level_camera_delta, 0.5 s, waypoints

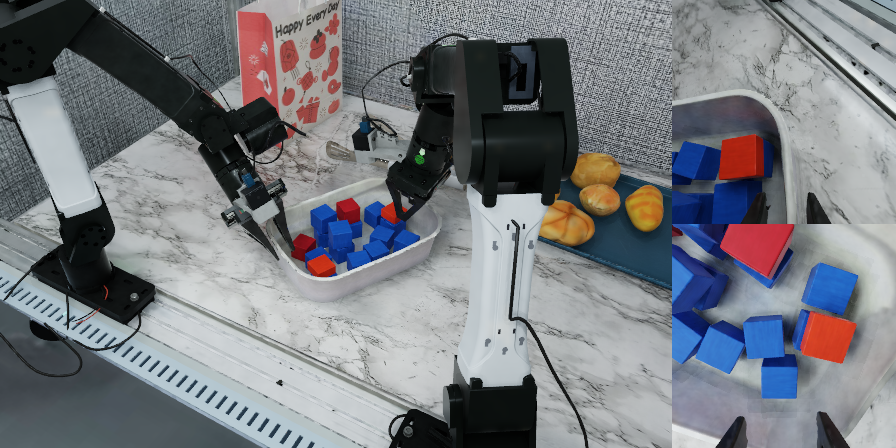R 113 560 718, -17 98 12, 55 -1 84, 40. L -79 588 648, 54 62 -57, -83 28 -48, 25. Camera 658, 0 64 77, 100 0 0

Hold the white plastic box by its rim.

R500500500500500500499 L499506500499500501499
